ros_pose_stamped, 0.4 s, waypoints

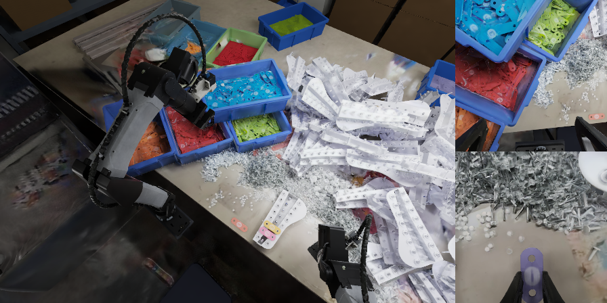R 244 -213 58, 42 -12 -90, -28 -96 -1, 23. L 276 347 294, 45 -2 -89, -2 -100 1, 93. Camera -8 -3 823, 39 32 -87, 64 -77 0
right_pose: {position: {x: 0.2440, y: -0.2133, z: 0.0583}, orientation: {x: 0.965, y: -0.138, z: 0.223, w: 0.028}}
right_gripper: {position: 0.0227}
left_pose: {position: {x: 0.2764, y: 0.3469, z: 0.2936}, orientation: {x: 0.973, y: -0.010, z: 0.232, w: 0.009}}
left_gripper: {position: 0.0932}

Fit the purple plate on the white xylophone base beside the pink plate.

right_pose: {position: {x: 0.2267, y: -0.1793, z: 0.0902}, orientation: {x: 0.972, y: 0.054, z: 0.230, w: -0.015}}
right_gripper: {position: 0.0179}
left_pose: {position: {x: 0.2763, y: 0.3468, z: 0.2937}, orientation: {x: 0.973, y: -0.010, z: 0.232, w: 0.009}}
